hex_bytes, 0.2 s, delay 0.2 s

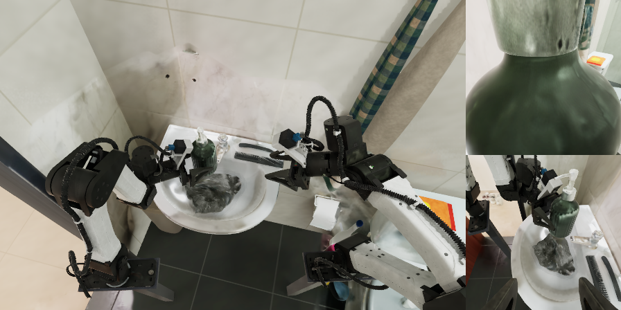R 103 610 333, -84 49 22, 27 2 96, 58. L -80 746 430, 91 11 39, 40 -5 -92, 75. Camera 855, 1 86 51, 100 -1 0

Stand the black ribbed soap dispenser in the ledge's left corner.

7FC7EF7FC80E7FF7F960E7F76AD79C8C280F7EFA43
